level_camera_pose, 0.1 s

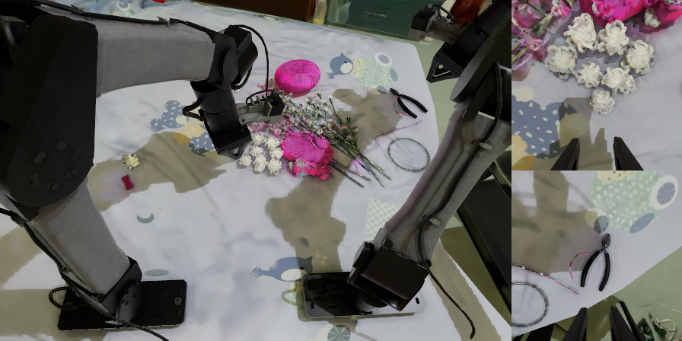R 404 443 527, -12 96 25, 64 -12 76, 23. L -35 500 361, 15 99 5, 40 -1 -92, 33. Camera 562, 2 85 52, 100 -2 0
R601611382488596525564488576023 L491625340515599505540499408033

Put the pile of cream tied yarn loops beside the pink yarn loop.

R601611382488596525564488576022 L497624341519598505529499404035
